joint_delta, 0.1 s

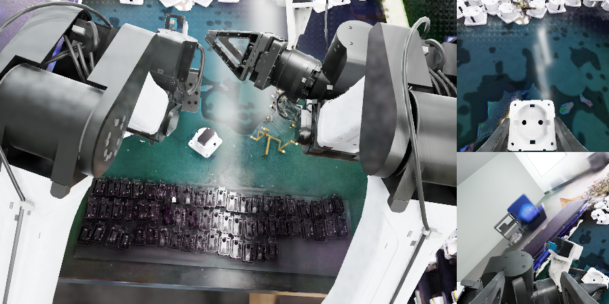R joints -10 119 48 69 -69 39, 441 -81 228, 52 85 -1, 63 -40 -67, 61. L joints -22 134 67 27 -7 -9, 510 -25 49, 76 -17 -63, -19 -98 4, 46. Camera -1 8 699, 48 -16 -86, -8 -99 13

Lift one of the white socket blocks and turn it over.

R500500500500500500499 L529438512396576417490
